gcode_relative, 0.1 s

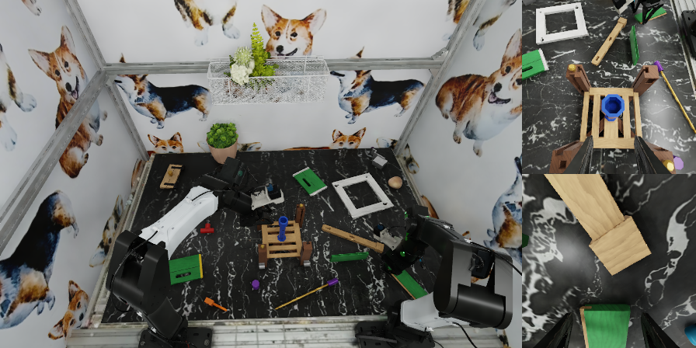R 197 -376 20, 0 0 -100, 49 -87 0, 65. L 295 33 188, 2 -72 -69, -100 -3 1, 39. Camera -130 61 891, 64 -1 -76, -3 -100 -1

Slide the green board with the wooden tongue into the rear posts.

T1 G91 G1 X-0.7 Y0.0 Z-0.2 A0.0 B0.0 C0.0 S65.5
T2 G91 G1 X0.0 Y0.0 Z0.0 A0.0 B0.0 C0.0 S37.6
